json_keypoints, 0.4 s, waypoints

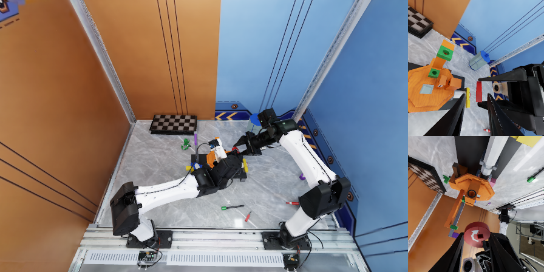R 310 -90 269, 5 72 -69, -93 -21 -29, 40. L 289 -61 274, 87 -36 -34, -4 -73 68, 37. Camera -131 52 897, 64 1 -77, 1 -100 -1
{"right": {"points": [304.5, -177.1, 351.9, 338.7, -84.0, 277.7, 282.3, -96.9, 260.3]}, "left": {"points": [184.5, -17.8, 315.0, 287.4, -82.2, 293.4, 289.8, -40.3, 254.8]}}

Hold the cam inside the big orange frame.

{"right": {"points": [304.5, -177.1, 351.8, 319.8, -88.3, 271.9, 301.2, -92.6, 266.1]}, "left": {"points": [195.3, -19.4, 316.5, 298.2, -84.2, 296.2, 300.9, -42.9, 257.3]}}
